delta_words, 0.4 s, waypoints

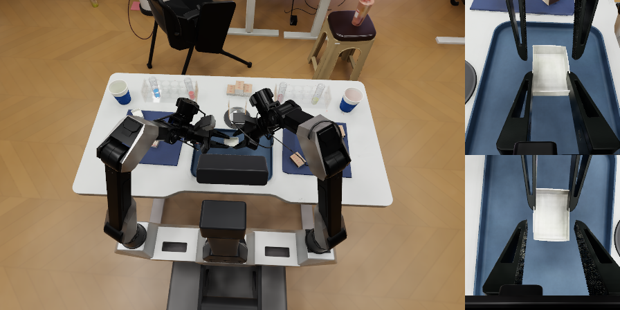R 17 801 480, -68 73 0, 0 -1 100, 46. L -18 811 482, 92 38 -3, -4 -1 -100, 32. Camera 909, 0 88 47, 100 -1 0

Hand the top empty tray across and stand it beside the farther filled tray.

R left 1 down 2 tipaway 0 close 16 L right 0 tipaway 0 close 2
